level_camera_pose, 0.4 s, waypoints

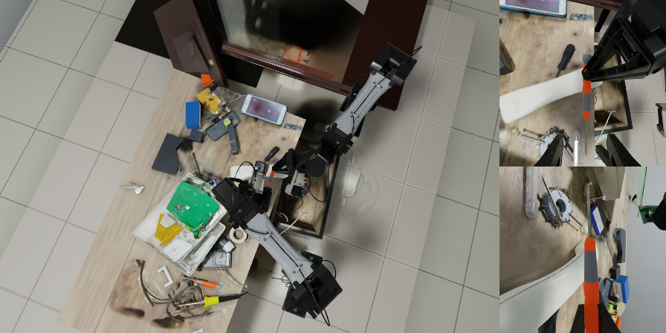R 84 1043 234, -82 56 -11, -57 -80 17, 12. L 36 994 165, 36 78 52, 92 -20 -34, 42. Camera 1153, -1 97 23, 100 1 0
R521761309418556489443420517012 L509749291536578552592480466042

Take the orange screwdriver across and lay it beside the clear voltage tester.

R521759308417555489444419519000 L510750291538577551591477467041
